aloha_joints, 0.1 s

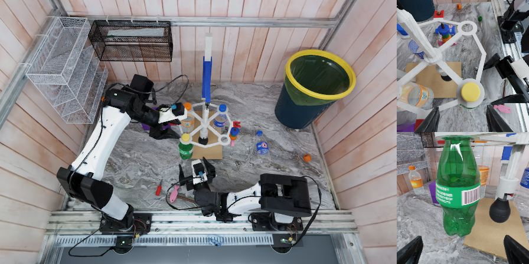R joints 83 100 33 55 63 11, 192 36 146, 94 32 -9, 32 -95 -3, 91. L joints -19 92 101 -82 44 66, 263 89 293, -1 -73 -69, -100 3 -1, 51. Camera -130 20 947, 50 -1 -86, -1 -100 1
[-0.329, 1.600, 1.763, -1.428, 0.761, 1.152, 0.56, 1.453, 1.744, 0.581, 0.968, 1.107, 0.201, 1.00]

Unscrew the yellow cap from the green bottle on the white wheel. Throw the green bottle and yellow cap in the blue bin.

[-0.335, 1.610, 1.784, -1.479, 0.802, 1.175, 0.56, 1.459, 1.754, 0.599, 0.963, 1.104, 0.206, 1.00]
